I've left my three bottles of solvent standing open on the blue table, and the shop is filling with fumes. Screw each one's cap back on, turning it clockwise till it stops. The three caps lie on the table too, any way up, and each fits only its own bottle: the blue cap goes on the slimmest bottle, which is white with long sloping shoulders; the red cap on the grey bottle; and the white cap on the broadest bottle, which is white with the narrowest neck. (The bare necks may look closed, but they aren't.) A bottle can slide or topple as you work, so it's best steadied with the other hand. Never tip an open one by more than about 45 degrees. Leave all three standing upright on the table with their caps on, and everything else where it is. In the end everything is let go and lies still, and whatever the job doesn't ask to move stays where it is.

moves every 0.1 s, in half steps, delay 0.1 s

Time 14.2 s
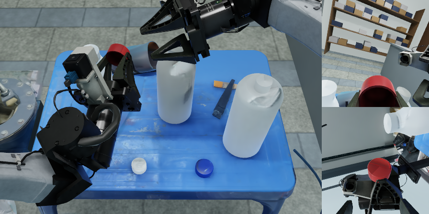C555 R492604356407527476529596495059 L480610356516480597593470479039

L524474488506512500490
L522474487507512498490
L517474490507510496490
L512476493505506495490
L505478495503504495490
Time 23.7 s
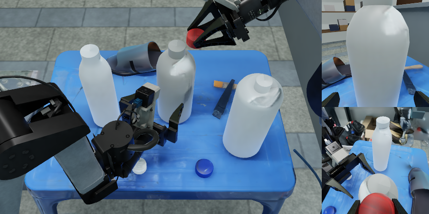C555 R514618375415549480477500597039 L501651363547501588588500453091

R505498503 L503494505
R501496502
hold
hold
hold
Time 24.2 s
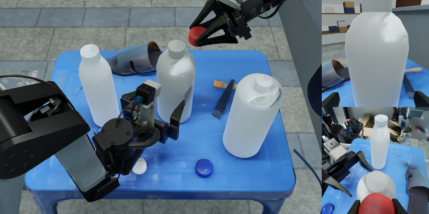C555 R515617376416551482478498597039 L502649364548500588588499452091

hold
R494500498 L509510515
R490500497 L516520527
R483500495498498501500 L521530537
R475498493 L523530539
R470498494498496501500 L521526537
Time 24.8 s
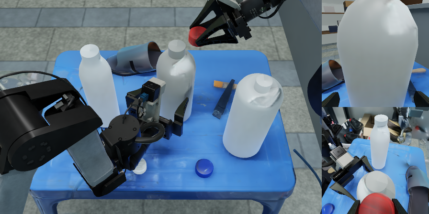C555 R515617376416551482478498598039 L504653369547500588588499453091

R463496490 L519522532
R462496488 L515518522
R462496488496496501500 L512514516
R466496489 L506508508
R467496491 L503506503
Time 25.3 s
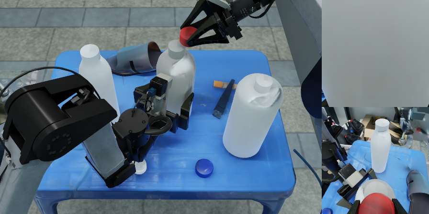C555 R510617375416550480476498597039 L508657375547499588588499453091

R473496491 L502504501
R475496493498498499500 L500506500
R479498494 L500506500
R481498493 L500506500
R486502492 L500506500498500501460
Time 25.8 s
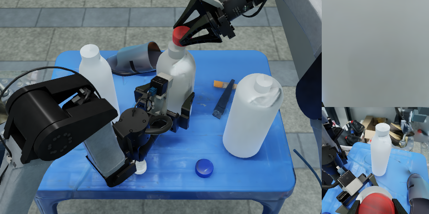C555 R506616375416550479475498597039 L508656375548499588588499452091

R487502495 L500504500499500502460
R489502495 L501504498499502502460
R489502495 L501504498498502501460
R489502495 L501504498498502501460
R491514496 L501504498
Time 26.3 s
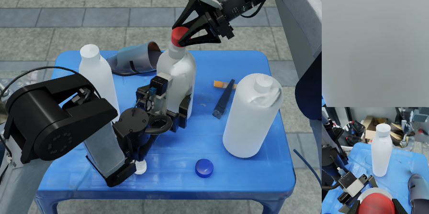C555 R506616374416550479475499597040 L508657375548499588588499452081

R494528498 L501504498
R501536496 L501504498
R506530493 L501504498
R509534498502500494500
R507534498500500494500 L503502497
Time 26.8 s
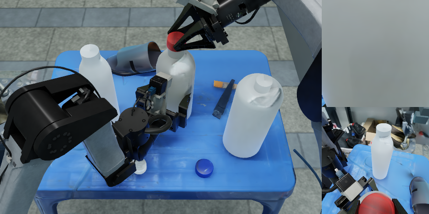C555 R504620374415548477474500597040 L508656375548499588588498452081

R506520500 L503502497
R507526498 L503502497
R507526498 L503502497
R507526498502500494500
R506526500500500492500
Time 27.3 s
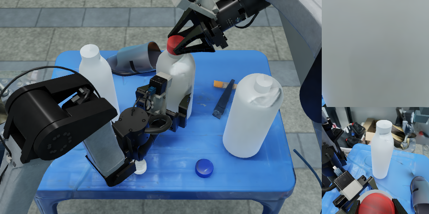C555 R504621374414547478474499597040 L507656375548499588588498452081

R507526498500500492500
R506526500500500492500
R506526500500516492500
R505526503498534491500
R508526500491548487500
